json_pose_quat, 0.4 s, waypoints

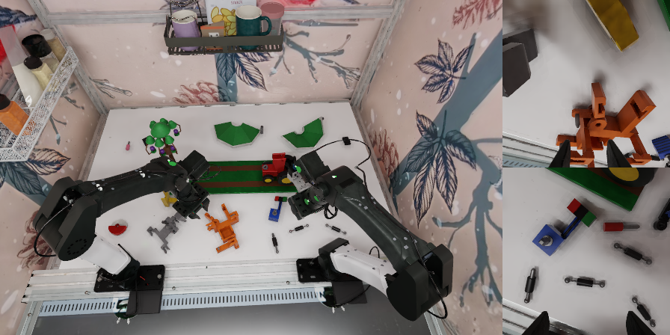R 163 -225 132, 23 12 -97, 42 -91 -1, 63. L 181 93 78, -7 -23 -97, 71 -69 12, 31. Camera -193 -48 893, 55 -3 -83, -4 -100 0
{"right": {"position": [0.163, -0.225, 0.132], "rotation": [0.032, -0.969, -0.212, -0.124], "gripper": 0.063}, "left": {"position": [0.181, 0.093, 0.078], "rotation": [0.095, 0.917, 0.381, -0.077], "gripper": 0.031}}

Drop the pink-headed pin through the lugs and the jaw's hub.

{"right": {"position": [0.164, -0.225, 0.132]}, "left": {"position": [0.165, 0.224, 0.115], "rotation": [0.038, 0.952, 0.280, 0.119], "gripper": 0.032}}
